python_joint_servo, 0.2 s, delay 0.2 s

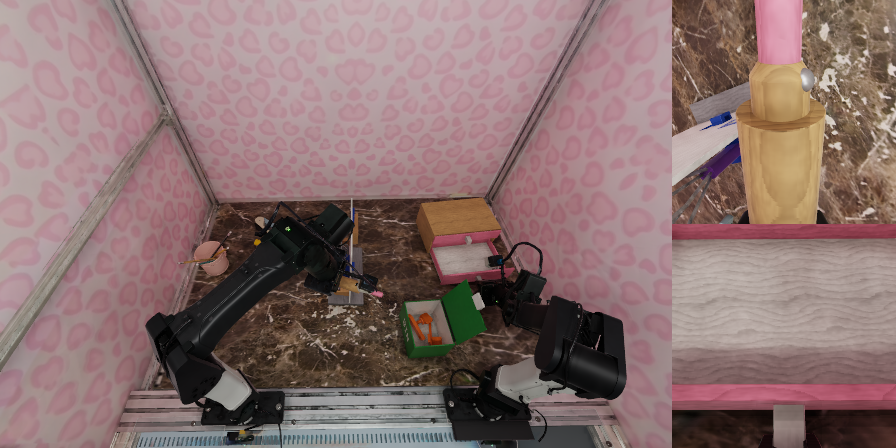R joints -27 85 24 16 -25 -23, 319 -392 41, 76 7 -65, 9 -100 0, 14. L joints -45 88 96 -78 3 69, 226 65 255, 20 -27 -94, -88 38 -30, 27. Camera -114 59 873, 64 1 -77, -1 -100 -2
right.servo_j([-0.480, 1.478, 0.420, 0.279, -0.434, -0.407])
right.gripper.move(0.014)
left.servo_j([-0.787, 1.543, 1.676, -1.359, 0.044, 1.212])
left.gripper.move(0.027)

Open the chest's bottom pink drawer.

right.servo_j([-0.496, 1.446, 0.403, 0.252, -0.441, -0.412])
right.gripper.move(0.006)
left.gripper.move(0.017)
